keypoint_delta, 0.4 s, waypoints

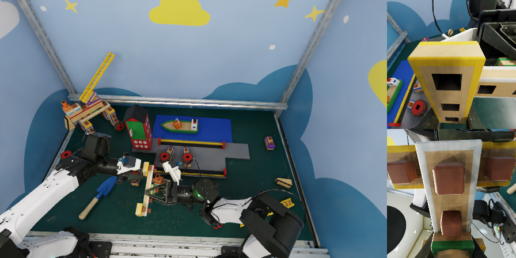R -125 669 261, -99 -15 -5, -16 96 22, 31. L -149 679 342, 91 42 5, -5 23 -97, 31. Camera 901, 3 78 62, 100 -3 0

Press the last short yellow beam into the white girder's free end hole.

R500498500496527508506467495 L494487499498503536494517476
